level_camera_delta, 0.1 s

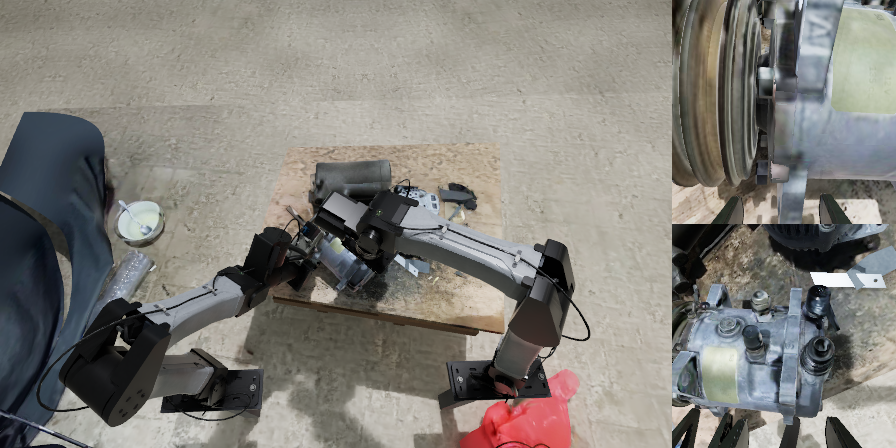R 68 716 367, 5 93 37, 75 21 -62, 45. L -62 813 392, 50 66 55, 74 0 -67, 43. Camera 901, 0 86 51, 100 0 0

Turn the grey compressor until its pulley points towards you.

R499519507500502495499 L503509498498502501499
